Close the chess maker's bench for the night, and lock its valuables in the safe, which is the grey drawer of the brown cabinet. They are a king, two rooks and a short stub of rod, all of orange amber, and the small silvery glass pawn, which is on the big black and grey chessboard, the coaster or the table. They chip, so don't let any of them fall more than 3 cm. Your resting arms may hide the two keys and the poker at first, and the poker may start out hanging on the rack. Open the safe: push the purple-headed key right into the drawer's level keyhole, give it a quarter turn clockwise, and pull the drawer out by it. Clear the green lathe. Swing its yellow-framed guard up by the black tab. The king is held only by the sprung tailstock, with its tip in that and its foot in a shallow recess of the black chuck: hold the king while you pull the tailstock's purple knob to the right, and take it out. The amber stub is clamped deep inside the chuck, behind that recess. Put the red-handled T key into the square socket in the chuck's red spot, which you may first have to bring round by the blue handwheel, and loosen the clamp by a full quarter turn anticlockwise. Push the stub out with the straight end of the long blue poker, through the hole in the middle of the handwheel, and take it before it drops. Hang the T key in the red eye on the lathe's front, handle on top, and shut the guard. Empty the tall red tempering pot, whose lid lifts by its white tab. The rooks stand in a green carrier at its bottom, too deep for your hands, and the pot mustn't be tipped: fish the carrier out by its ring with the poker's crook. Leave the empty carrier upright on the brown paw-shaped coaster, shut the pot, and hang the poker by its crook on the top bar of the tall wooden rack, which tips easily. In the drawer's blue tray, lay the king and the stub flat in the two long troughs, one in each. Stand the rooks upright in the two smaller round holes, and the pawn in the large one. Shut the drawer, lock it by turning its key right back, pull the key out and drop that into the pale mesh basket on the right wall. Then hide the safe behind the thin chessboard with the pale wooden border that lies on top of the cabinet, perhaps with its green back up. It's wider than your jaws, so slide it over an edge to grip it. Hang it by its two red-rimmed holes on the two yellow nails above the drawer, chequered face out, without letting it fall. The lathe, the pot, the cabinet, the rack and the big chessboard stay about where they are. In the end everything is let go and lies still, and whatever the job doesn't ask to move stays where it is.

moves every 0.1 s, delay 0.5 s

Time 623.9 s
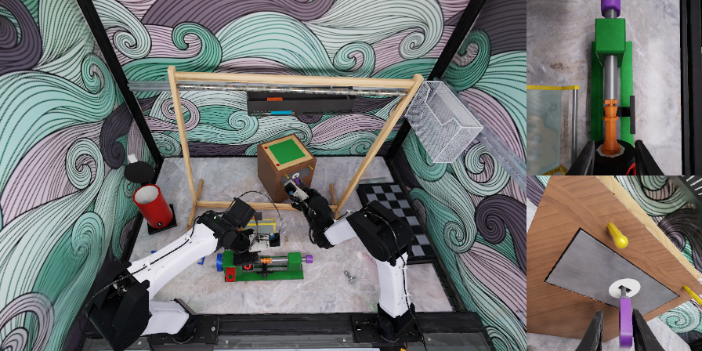C550 R531689401476505597572433521024 L494694326548588501502500400035

R501500501500500500493
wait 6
R499499501496499499493
R499498502491497498493
R499496503487496497493
R499496503483495497494
R498497502487495498494
R498498501491497500494
R498499501491497508494
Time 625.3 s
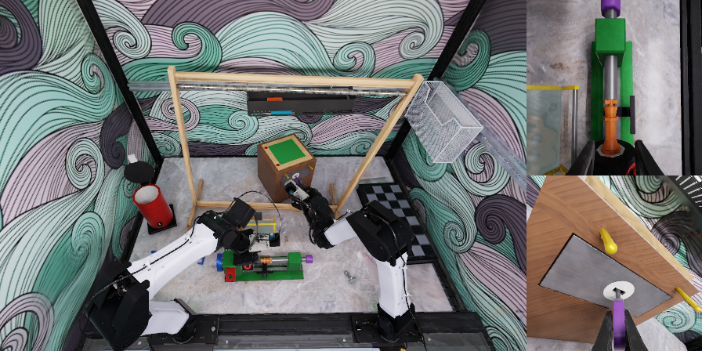C550 R531688401477505597571433520007 L494694326548588501502500400035

R498499501490497516494
R498499500487497521493
R498499500486497524493
R497499500485497526493
R497499500485497527493
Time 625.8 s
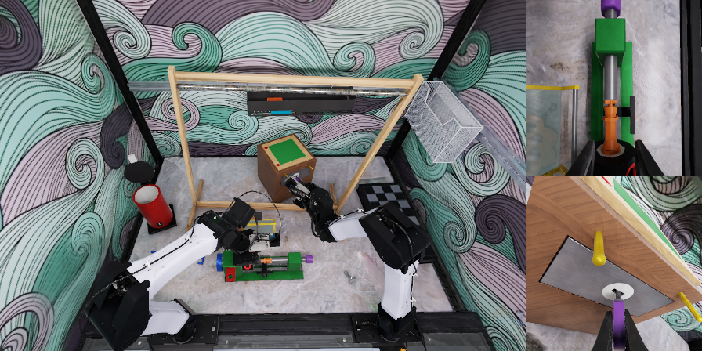C550 R532688401474517595569434530007 L494694326548588501502500400035

R497499500485498527493
R497499500484498527493
R497499500484497528493
R497499500484497528493
R497499499484497528493
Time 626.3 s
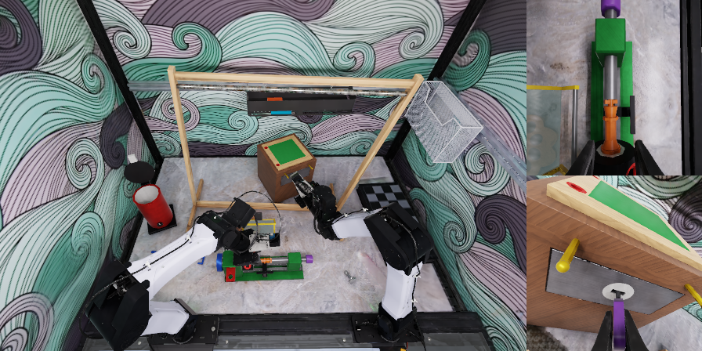C550 R531688401468520593581456538007 L494694326548588501502500400035

R497499499484498528493
R500499493489498519493
R502499487493498510493
R507500477496499503493
R511501469497499499493
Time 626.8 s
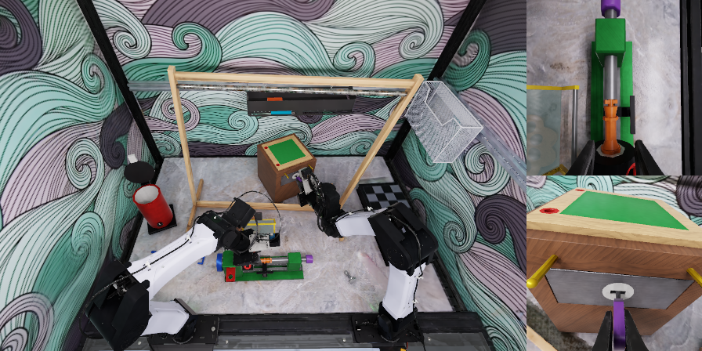C550 R531688401460522589590490543007 L494694326548588501502500400035

R514501464
R516502463498499498493
R516502462
R516502462499499498493
R510502474
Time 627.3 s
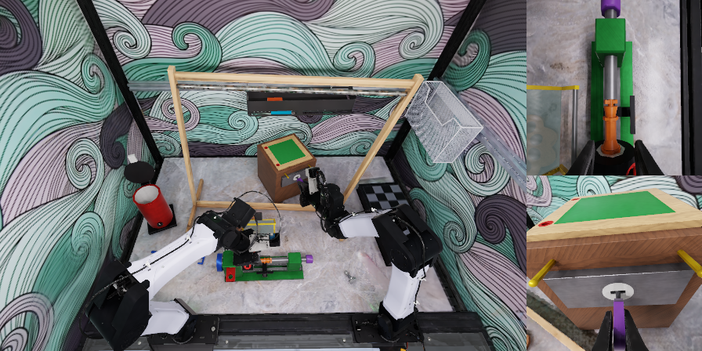C550 R533688396456523587590508543007 L494694326548588501502500400035

R509502476
R509503478500499498493
R510503475
R507503481
R505503484499500497493
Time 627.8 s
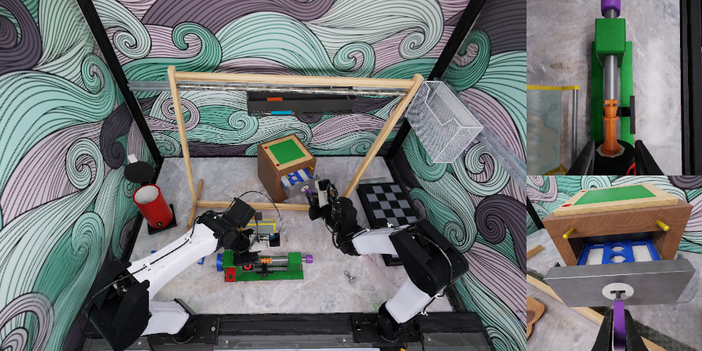C550 R539688384456523587590508544007 L494694326548588501502500400035

R505503486499500497493
R505503485499500497493
R505503485
R504503486
R504503486
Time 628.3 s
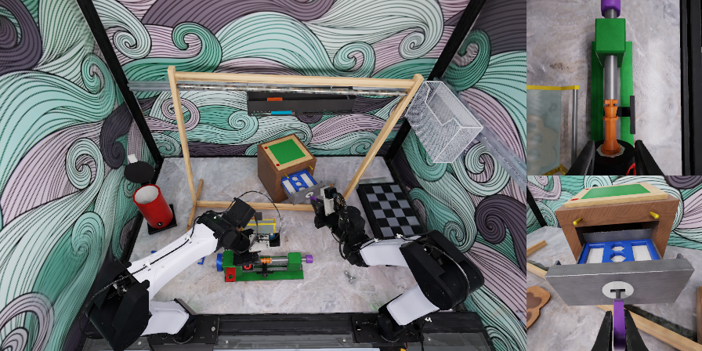C550 R542688377456523587590507544007 L494694326548588501502500400035

R504503487
R503503489
R502503491
R501503493
R501503494
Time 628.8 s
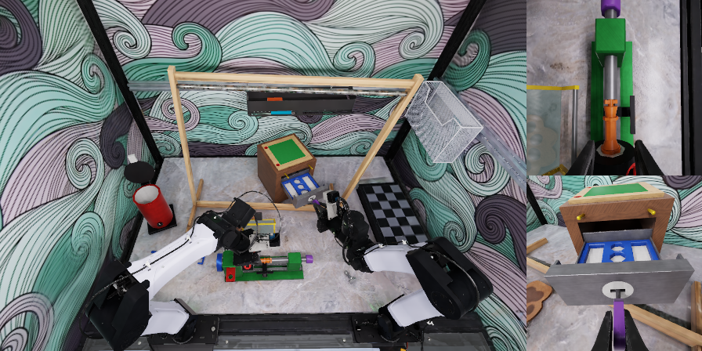C550 R544688373456523587590506544007 L494694326548588501502500400035

R500503494
R500503495
R500503495
R500503497
R500503497
